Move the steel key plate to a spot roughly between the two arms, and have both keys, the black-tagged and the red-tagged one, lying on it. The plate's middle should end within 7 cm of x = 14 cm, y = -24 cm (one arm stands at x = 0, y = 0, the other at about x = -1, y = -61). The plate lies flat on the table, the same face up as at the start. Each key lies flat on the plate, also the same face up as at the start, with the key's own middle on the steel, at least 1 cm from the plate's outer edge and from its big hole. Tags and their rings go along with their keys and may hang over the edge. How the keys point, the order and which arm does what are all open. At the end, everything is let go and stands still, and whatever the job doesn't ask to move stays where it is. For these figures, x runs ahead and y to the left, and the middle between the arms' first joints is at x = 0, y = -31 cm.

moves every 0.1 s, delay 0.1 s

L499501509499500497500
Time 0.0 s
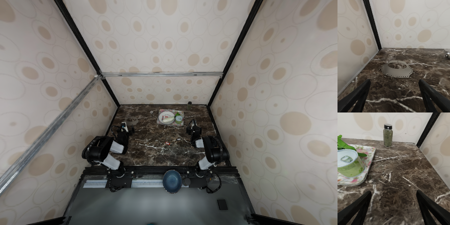C549 R563708379516545588599487489095 L403694372476516596597511523095

L497502517498499495500
L496502528493498485495
L494503533489496475495
L495506532484493466495
L496511527481491461500
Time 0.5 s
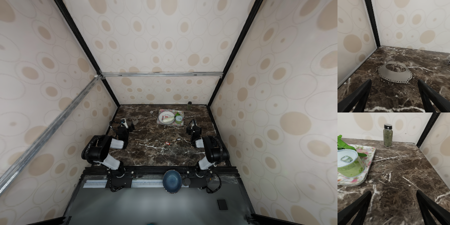C549 R563708379516545588599487489095 L401693383475526593596495527090

L498520522477489459500
L497525518474487458500
L497528517473484458495
L498531516471481459495
L498533513470478460495
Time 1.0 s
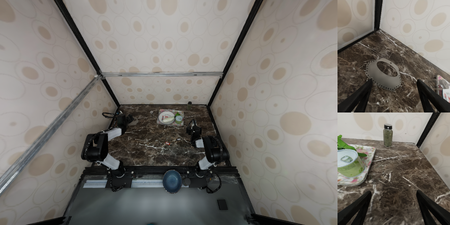C549 R563708379516545588599487489095 L398694397481556581578460547085

L499531510470476462500
L498529509471473464500
L498528507470471466500
L498528505469469468495
L498527503468468470495
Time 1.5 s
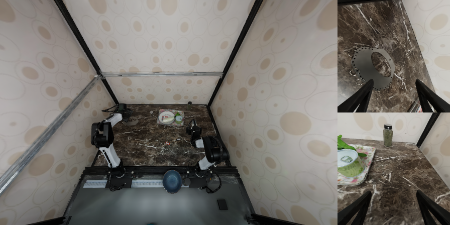C549 R563708379516545588599487489095 L397701411491585552534453581080

L498529503469468474494
L498531503469470477500
L499531498475478484500
L499528492480485490500
L500520482485491494500
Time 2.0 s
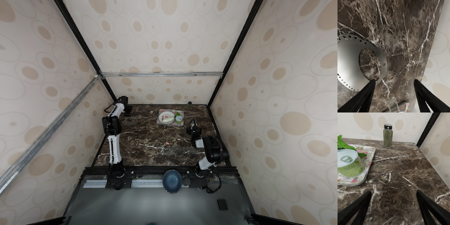C549 R563708379516545588599487489095 L395710420498595531502469595076

L500509484490495496500
L499504487493497498500
L498502491495498498500
L498502493496498499500
L498503494497498499500
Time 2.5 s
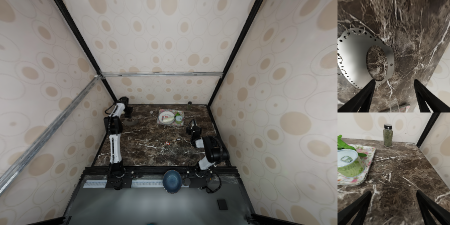C549 R563708379516545588599487489095 L396711417500597526499474597076

L498505494497498499500
L499504496
L500504497
L500503499
hold
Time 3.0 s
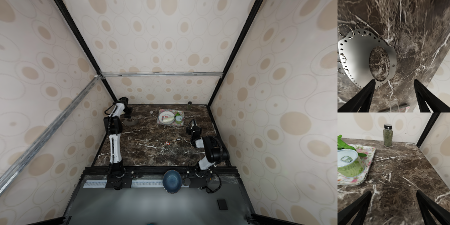C549 R563708379516545588599487489095 L395712416500597523497477597076

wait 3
L500498501
hold
hold
L500506501
L500513501
L501519500
L501524499
L501520500
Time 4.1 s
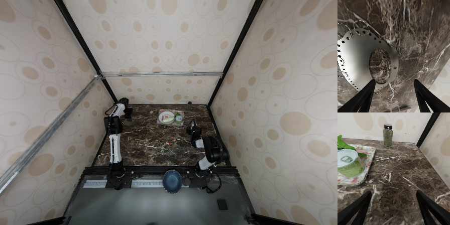C549 R563708379516545588599487489095 L395717415500598522497478598076

L500516502
L500512502
L500512502
L501513500
L501513500
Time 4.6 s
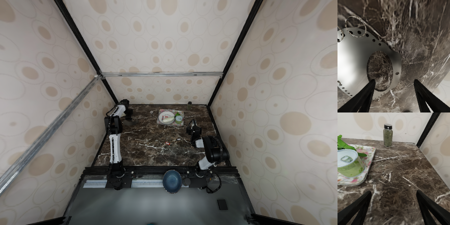C549 R563708379516545588599487489095 L395719416500597524497477597076

L501514499
L501514499
L501514499
L501515498
L501513497
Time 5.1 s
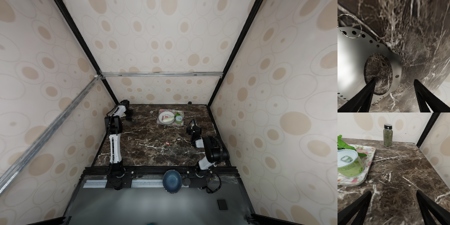C549 R563708379516545588599487489095 L395721416500597524497476597076

L501512497
L501512497
L501512497
L501512497
L501512497
L501512497
L501512497
L501512497
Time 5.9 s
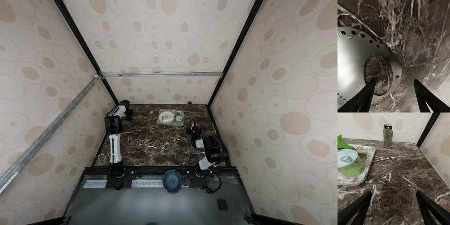C549 R563708379516545588599487489095 L395721416500597524497476597075

L501512497
L501512497
L501512497
L501512497
L501512496497500500500
L501513494497500500500
L501514489494500500500
L501515484492500500500
L502516477489500500500
L502517472486500500500
L502518465483500500500
L502519458480500500500
L502519462482500500500
L502518461482500500500
L501518461482500500500
L501518460481500500500
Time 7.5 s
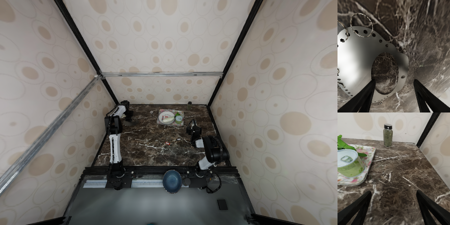C549 R563708379516545588599487489095 L396722411501599516496484599075

L501517462482500500500
L500517464483500501500
L500516466484500501500
L500515467484500501500
L499515469485500501500
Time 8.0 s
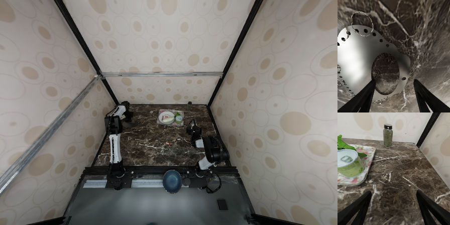C549 R563708379516545588599487489095 L396723406502600508496492600075

L499514471486500501500
L499513473487500501500
L498513476488500501500
L498513478489500501500
L498512480490501502500
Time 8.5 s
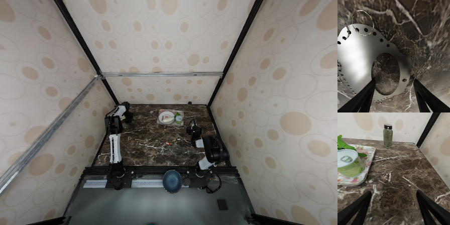C549 R563708379516545588599487489095 L397723403502600504496496600075

L498512481491501502500
L498512481491500502500
L498512481491500502500
L498512482491501502500
L498511483492501501500
L499510487493500501500
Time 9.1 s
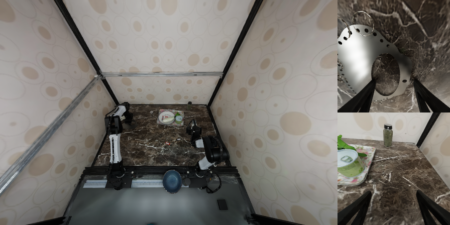C549 R563708379516545588599487489095 L396724401501600500496500600075

L500510490495500500500
L500509491496500500500
L500509491496500500500
L500509491496500500500
L500509492496500500500
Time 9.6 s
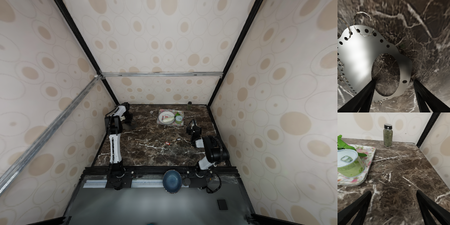C549 R563708379516545588599487489095 L396724401501600500496500600075

L500509492496500500500
L500509492496500500500
L500509492496500500500
L500509492496501500500
L500509492496501500500
L500509492496500500500
L500510494497500500491
L500510497498500500491
L500510497498500500460
L501510497498500500460
L501510497498501499460
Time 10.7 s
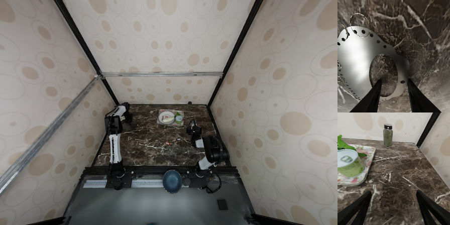C549 R563708379516545588599487489095 L396724400500600500496500600031

L501508498498501499469
L502508498498500499480
L502508498498500499481
L502508498498500499481
L502508498498500499481
L502508498
L502508498
L502508498
L502508498
L502508498
L501508498
L502508498
L502508498
L502508498
L502508498
L502508498
L502508498
L501508498
L502499498
L502489498
L502484498500501499490
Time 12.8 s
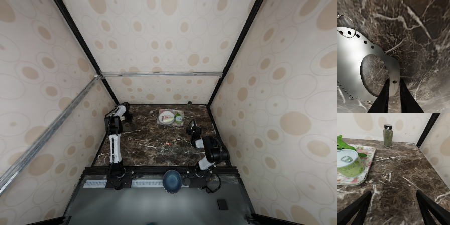C549 R563708379516545588599487489095 L396724400500600499496501600019

L502479498502501499490
L501476501506500499490
L501473502508500499490
L504473502509502499490
L506473506510504500490
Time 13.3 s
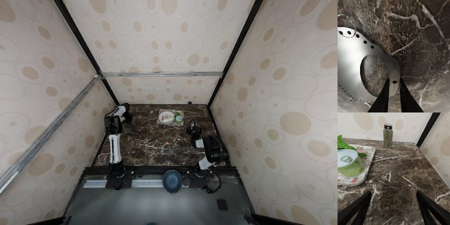C549 R563708379516545588599487489095 L396723395500600495496505600019

L511472506511507499490
L515472505511510499490
L522472502511513499490
L528472500512516499490
L534473498512519498490
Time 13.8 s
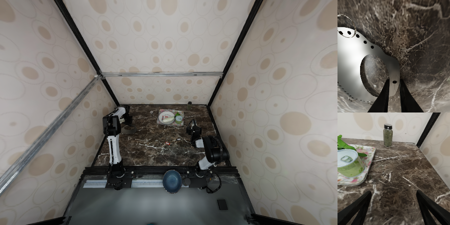C549 R563708379516545588599487489095 L400723389500600494505506600019

L537473497513521498490
L538473497514522497490
L539474497514523496490
L539474497514523496490
L539475498514523495490
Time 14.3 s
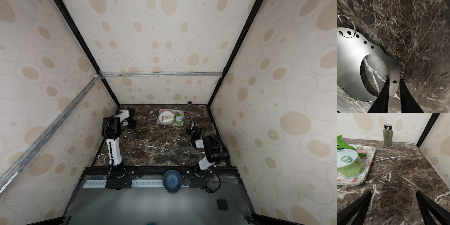C549 R563708379516545588599487489095 L413723376499600492533507594019

L540475498514523495490
L541475497514523494490
L541476497514522494490
L541476496514522493490
L541477496514522493490
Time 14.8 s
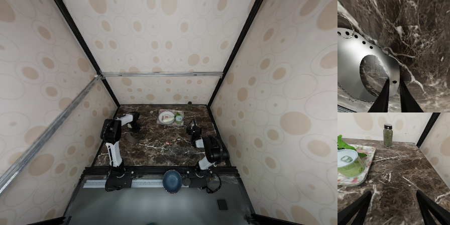C549 R563708379516545588599487489095 L424723366500600492555507583019

L542477496514522493490
L543477495513522492490
L543477495513522492490
L543477494513521491490
L543477493513521491490
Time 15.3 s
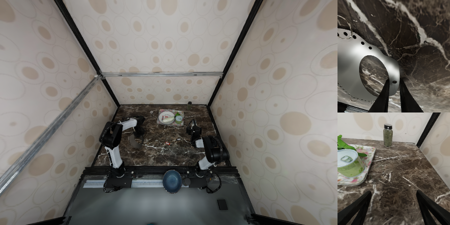C549 R563708379516545588599487489095 L436724354500600492575505565019

L544478493512521491490
L545478493512521490490
L545478493512521490490
L546478491511521489490
L546478490511521489490
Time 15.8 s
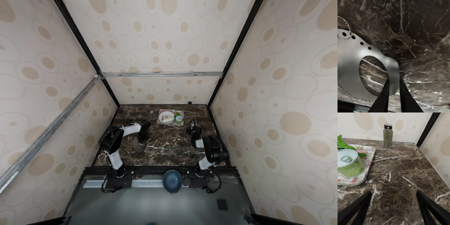C549 R563708379516545588599487489095 L447724343499600492590504543019

L547478489510521488490
L547479488510521488490
L548479487509521488490
L548480486509521487490
L549481485508521487490
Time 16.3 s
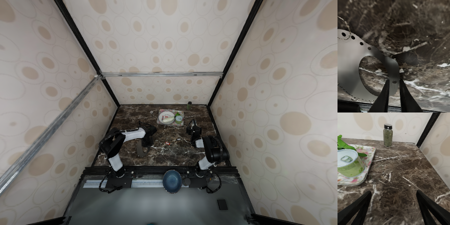C549 R563708379516545588599487489095 L458724331498600493599503517019

L547481486507520487490
L546481487506519487490
L538481495506513487490
L536481497506512487490
L536481497506511487490
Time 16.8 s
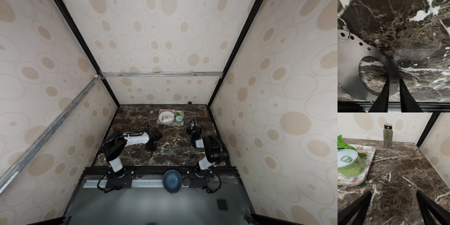C549 R563708379516545588599487489095 L466724322498600493600502495019

L535481499505510487490
L535481500505509486490
L534480502505508486490
L533481503505506486490
L531484505505505487490
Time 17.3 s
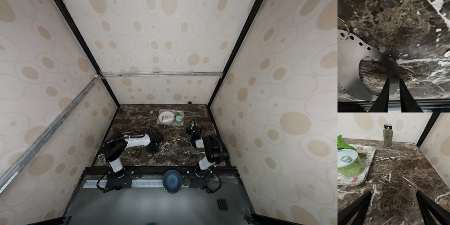C549 R563708379516545588599487489095 L469724319498600493599501486019

L529487508505503487490
L528490509504503487490
L527491508504502487490
L527493507504502488490
L526496507504502488490
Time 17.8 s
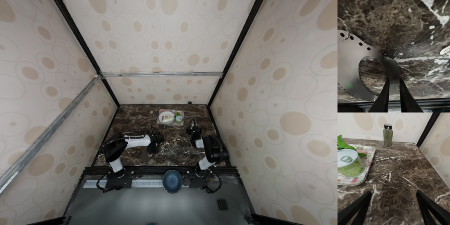C549 R563708379516545588599487489095 L469724319498600493599501486019

L525497507504502488490
L525497506504502488490
L525497506504502488490
L525497506503502488490
L525497506503502488490
L525497506504502488490
L525497507504502488490
L525497507504502488490
L525497507504502488490
L525497507504503488490
L525497506504502488490
L525497506504502488490
L525497506503502488490
L525497506503502488490
L500500500500500500490
hold
L503500500
L503500500
L503497500
L503495500500500498490
L505492500500501497490
L507490500500501496490
L510489500500501495490
L514488501500502494490
L519488502501502493490
L523488503501503492490
L526488504502503491490
L530488504502503490490
L531489505503503490490
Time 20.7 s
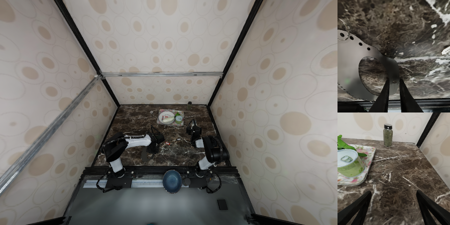C549 R563708379516545588599487489095 L470724319497600493599502485019

L531489505503503490490
L529492506503503489490
L527495506503502489490
L527495506503502489490
L527498506503502489490
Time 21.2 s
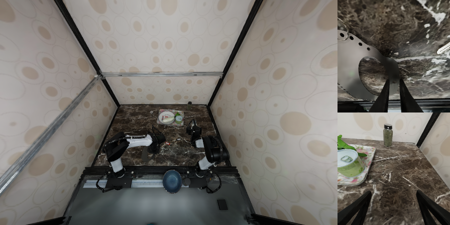C549 R563708379516545588599487489095 L471724319496600493599503484019

L526501505503502489490
L526502505502502489490
L525502505502502489490
L526502505502502489490
L525502505503502490490
L525502505503502490490
L525502505503502490490
L525502505502502489490
L525502505502502489490
L525502505502502489490
L525502505503502490490
L525502505503502490490
L525502505503502490490
L525502505503502489490
L525502505502502489490
L500500500500500500490
hold
L502500501
L503500500
L503500500500501499514
L503500500500501499509
L503500500500500499508
L507501500500500497500
L507501499500501497500
L507501499500501497500
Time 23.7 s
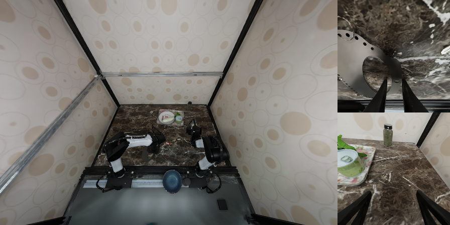C549 R563708379516545588599487489095 L469724319494600493599505484028

L507497499500501497500
L507494500500500497500
L507489500500500497500
L507484500500500497500
L507480500500500496500
L511477503501500495500
L519471509502501493500
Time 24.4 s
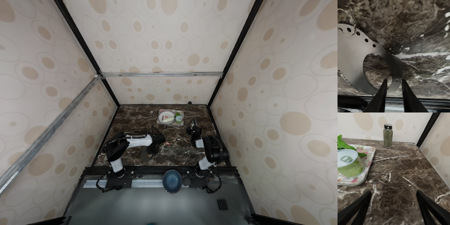C549 R563708379516545588599487489095 L466723317489599490598509484028

L526465514504501491500
L535468523505510489500
L539474528505519489500
L543482533505529489500
L544486536505536489500
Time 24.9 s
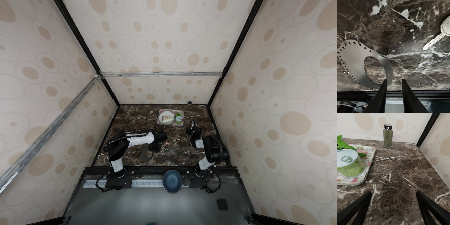C549 R563708379516545588599487489095 L474718322490599491596507471028

L542489535506538489500
L540490533507537489500
L535492528507529489500
L533492526506521489500
L529488522506512489500
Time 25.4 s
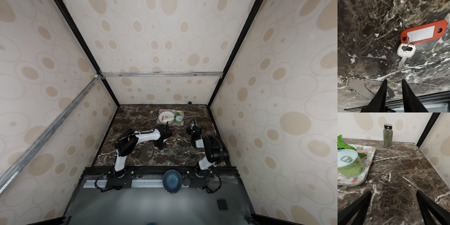C549 R563708379516545588599487489095 L482722330489599493577504437028

L527485520506507489500
L525482517507504489500
L524481515507503489500
L523482514506502489500
L524482514506501489500
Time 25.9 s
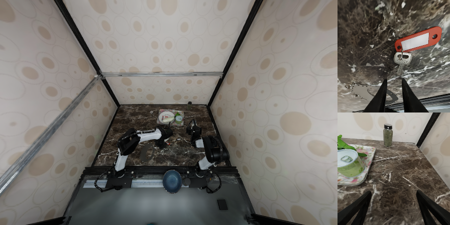C549 R563708379516545588599487489095 L483722331490599494574504433028

L522483512505501489500
L516487509504500491500
L509490504502500494500
L505491502501500496500
L503493500
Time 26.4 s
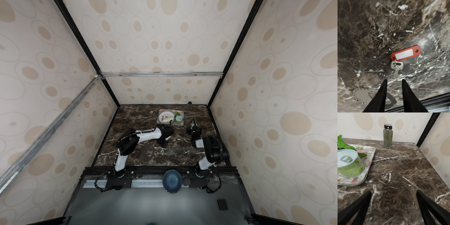C549 R563708379516545588599487489095 L487719335497600499574502433028

L501496500
hold
hold
hold
hold
